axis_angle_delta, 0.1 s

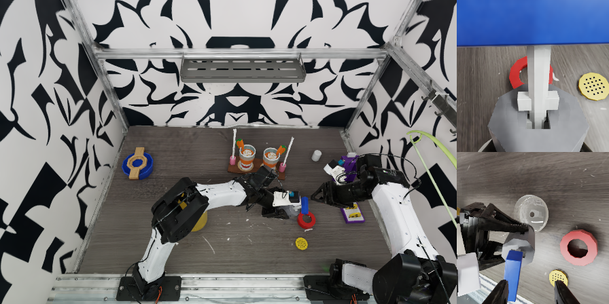R 232 -254 178, 27 52 -81, 6 -85 -53, 39. L 238 -164 77, -11 -77 -63, -97 21 -9, 48. Camera -151 59 883, 64 -1 -77, -1 -100 1

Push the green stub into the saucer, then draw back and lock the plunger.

right position: -0.3 0.7 1.3; rotation: 0.97 -0.25 -0.07 1.0; gripper: 3.8
left position: 3.1 -0.7 0.1; rotation: 0.02 -0.84 0.54 10.8; gripper: 0.5
